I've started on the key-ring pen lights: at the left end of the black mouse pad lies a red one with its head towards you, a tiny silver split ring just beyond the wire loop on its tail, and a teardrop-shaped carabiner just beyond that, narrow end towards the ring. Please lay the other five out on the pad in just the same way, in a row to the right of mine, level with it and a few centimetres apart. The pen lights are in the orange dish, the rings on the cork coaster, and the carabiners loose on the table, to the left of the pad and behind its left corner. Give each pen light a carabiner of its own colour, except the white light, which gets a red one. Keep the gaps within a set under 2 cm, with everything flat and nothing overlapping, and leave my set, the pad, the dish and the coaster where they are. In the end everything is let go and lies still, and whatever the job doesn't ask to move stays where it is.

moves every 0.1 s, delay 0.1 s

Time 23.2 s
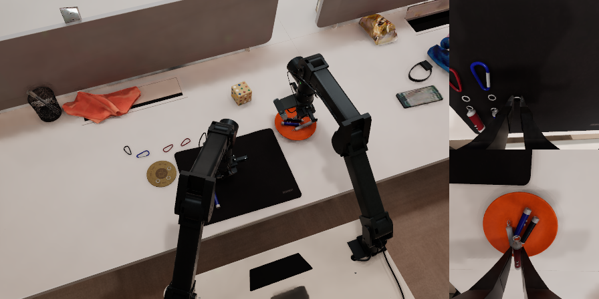C559 R562799461501600498468502595012 L495809407500600499596500529012

R491496492
R496499497
hold
hold
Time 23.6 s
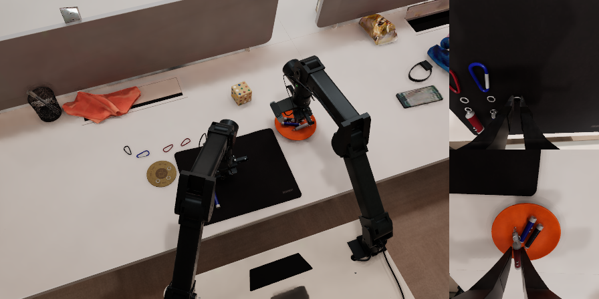C559 R559798458501600497468503595012 L495809407500600499596500529012

hold
hold
hold
hold
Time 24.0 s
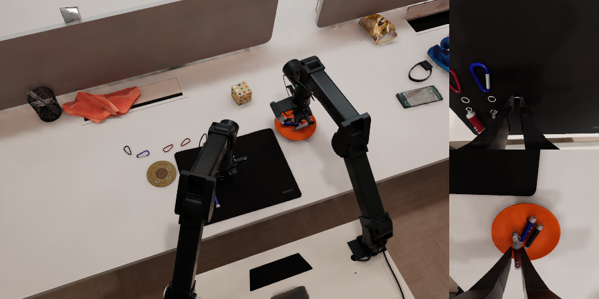C559 R559798458501600498469503595012 L494809407499600499596501529012

hold
L500501500500500500514
L500502500500500500511
R496500496500503500490 L500494501500500500507
R492500492500507500490 L500487501
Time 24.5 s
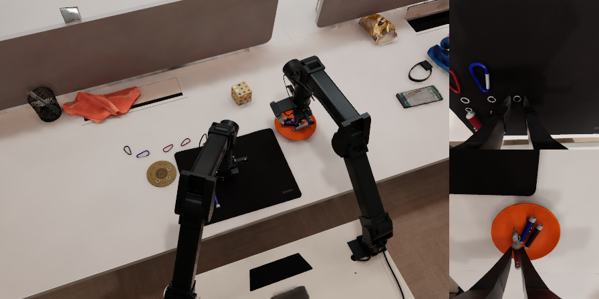C559 R559798458501600498469503595012 L494809407499600499596501529022

R477500478499517500490 L489483507501497502500
R465500466498526500490 L478483512502494503500
R455499457497532500490 L460489523504489504506
R454499455497535500490 L448496529505487505506
